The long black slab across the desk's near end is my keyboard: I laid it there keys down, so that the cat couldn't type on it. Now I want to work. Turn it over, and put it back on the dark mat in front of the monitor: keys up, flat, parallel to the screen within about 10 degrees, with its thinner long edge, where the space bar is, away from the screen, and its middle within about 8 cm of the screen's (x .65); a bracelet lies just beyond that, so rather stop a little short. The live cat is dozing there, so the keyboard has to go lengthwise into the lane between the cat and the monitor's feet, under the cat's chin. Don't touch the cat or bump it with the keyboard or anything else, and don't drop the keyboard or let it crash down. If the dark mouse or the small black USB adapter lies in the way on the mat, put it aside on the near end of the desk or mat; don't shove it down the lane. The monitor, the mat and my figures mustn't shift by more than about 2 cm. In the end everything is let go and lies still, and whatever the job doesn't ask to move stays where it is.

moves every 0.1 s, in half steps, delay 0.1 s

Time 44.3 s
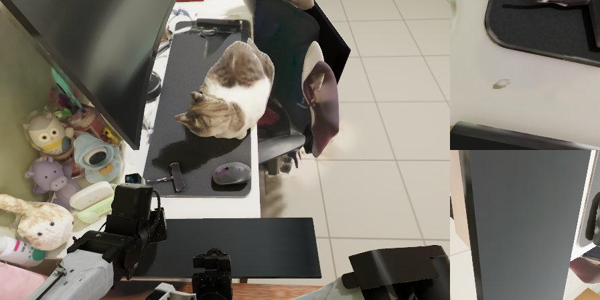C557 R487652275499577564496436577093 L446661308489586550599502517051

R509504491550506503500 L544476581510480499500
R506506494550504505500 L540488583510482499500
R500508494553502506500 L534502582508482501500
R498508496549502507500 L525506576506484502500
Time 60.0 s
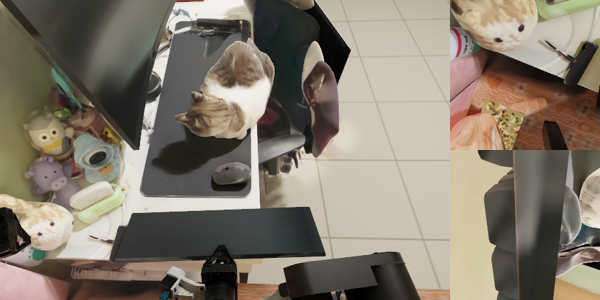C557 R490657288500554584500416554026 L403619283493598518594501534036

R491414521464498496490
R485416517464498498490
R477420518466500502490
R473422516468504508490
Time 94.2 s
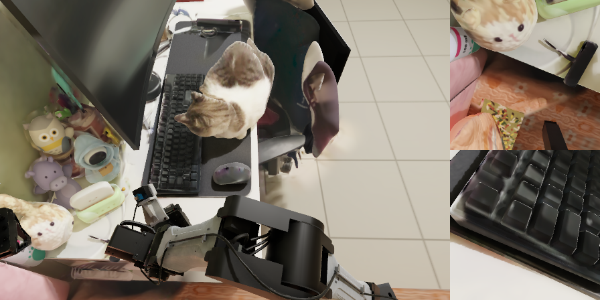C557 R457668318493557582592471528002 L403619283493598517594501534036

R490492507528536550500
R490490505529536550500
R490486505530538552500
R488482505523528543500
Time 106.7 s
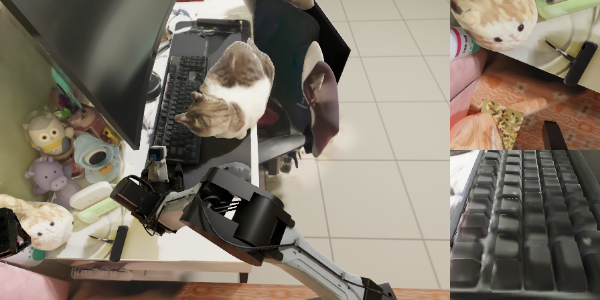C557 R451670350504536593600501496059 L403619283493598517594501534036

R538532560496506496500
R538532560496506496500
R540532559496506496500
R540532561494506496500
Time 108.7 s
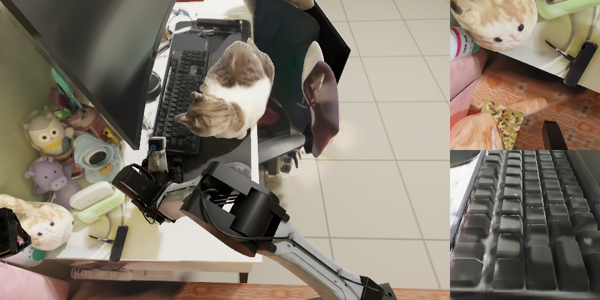C557 R450670358505534594600501494059 L403619283493598517594501534036

R546534561496504494500
R546534561496504494500
R546534561496506496500
R544536561494506496500
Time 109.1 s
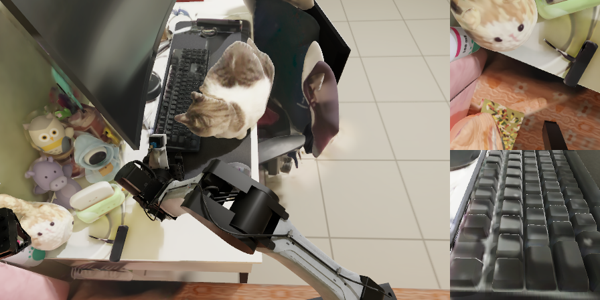C557 R451670361506533594600500494059 L403619283493598517594501534036

R546536561494506496500
R546536559494506496500
R546536557494504496500
R546538559494504496500
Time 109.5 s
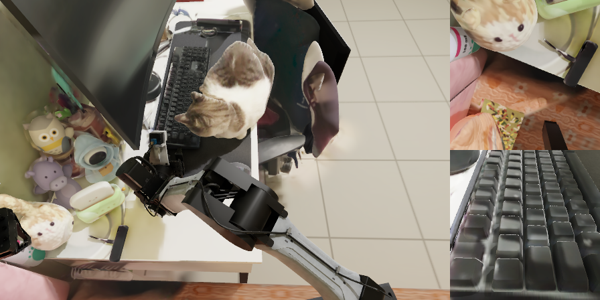C557 R451670364506532594600500494059 L403619283493598517594501534036

R546538555494504496500
R546538551492504497500
R545538545492504497500
R545538541492506497500
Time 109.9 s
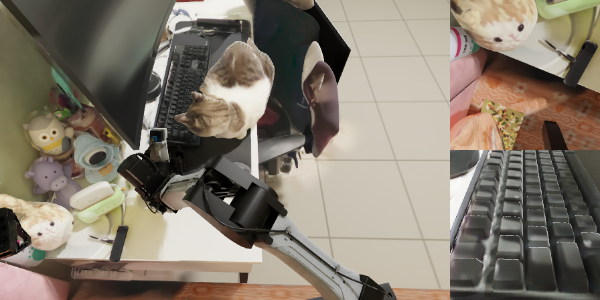C557 R451670366506532595600500494059 L403619283493598517594501534036

R545538541492506497500
R545538541492506497500
R547538541492504497500
R547538539492504497500
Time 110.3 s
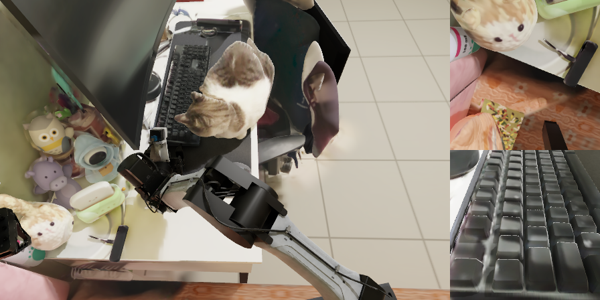C557 R451670366506532595600500494059 L403619283493598517594501534036

R547538539492504497500
R537530513494504498500
R527520486
R524518476496504500500
R517510453
R501500432498500500500
R491498428
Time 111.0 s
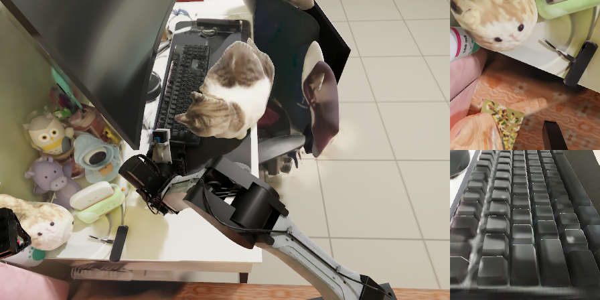C557 R453670364509531595600500490059 L403619283493598517594501534036

R492494416496494502500
R502490412494496502500
R514486409492498503500
R522472414490498503500
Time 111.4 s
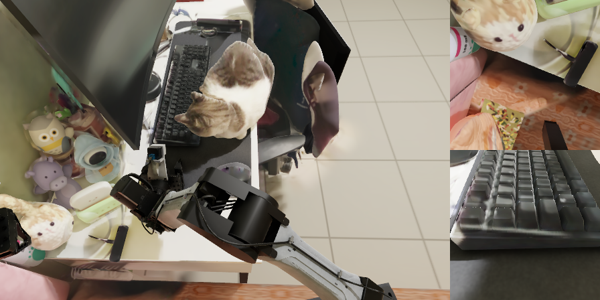C557 R451670353508531595600500492059 L403619283493598517594501534036

R533458420488498503500
R541444427488500503500
R549424420484500505500
R558414410480500505500
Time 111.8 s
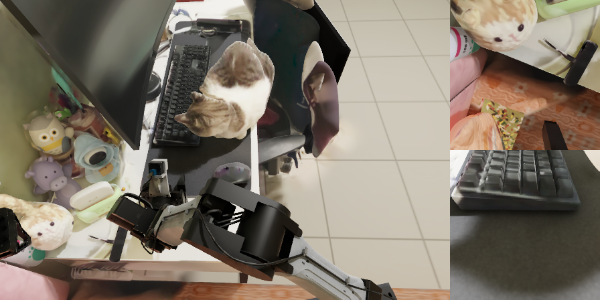C557 R455667338507537593600497494059 L403619283493598517594501534036

R567414397476498504500
R571420393472496502500
R557454424476498500500
R543484457482500497500
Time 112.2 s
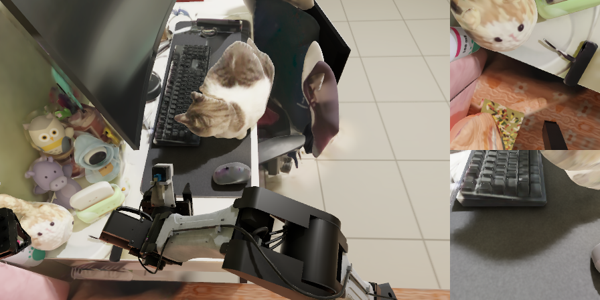C557 R462652324504544590600501496059 L403619283493598517594501534036

R531508482488502495500
R523514490490500495500
R518508495492500497500
R514506495494500498500
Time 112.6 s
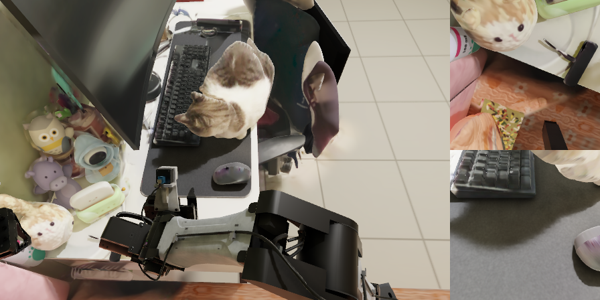C557 R465651320505548588600499495059 L403619283493598517594501534036

R510500497
R506496498
R502490500
R500488500
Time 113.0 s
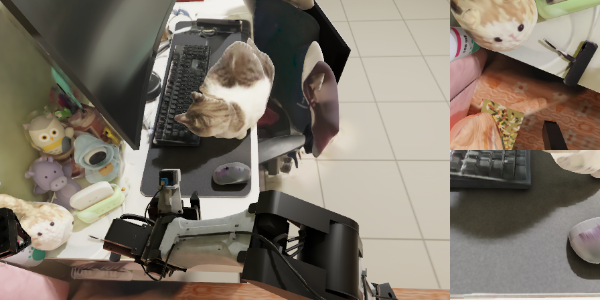C557 R467653319505550586600497495059 L403619283493598517594501534036

R498490502
R498496502
hold
hold
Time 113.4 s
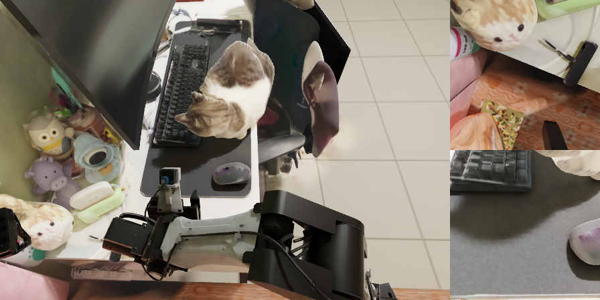C557 R467651319505550586600499495059 L403619283493598517594501534036

hold
hold
hold
hold
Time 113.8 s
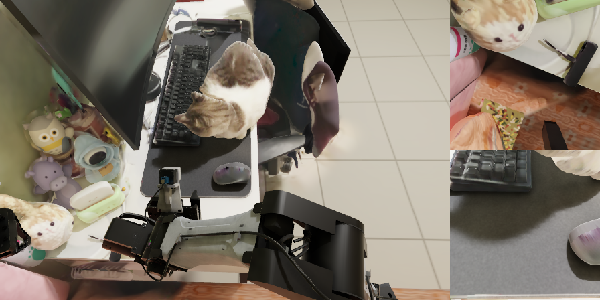C557 R467651319505550586600499495059 L403619283493598517594501534036

hold
hold
hold
hold
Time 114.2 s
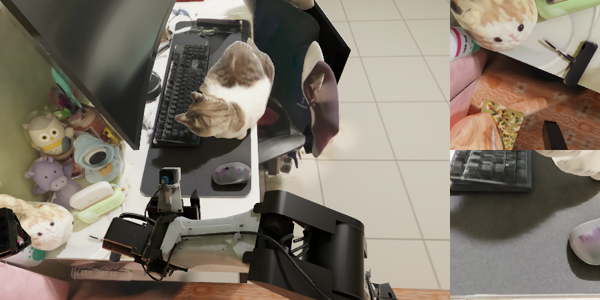C557 R467651319504550587600499495059 L403619283493598517594501534036

hold
hold
hold
hold
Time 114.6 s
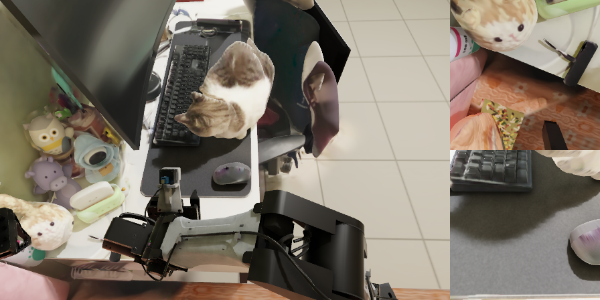C557 R466651319504550587600499495059 L403619283493598517594501534036

done
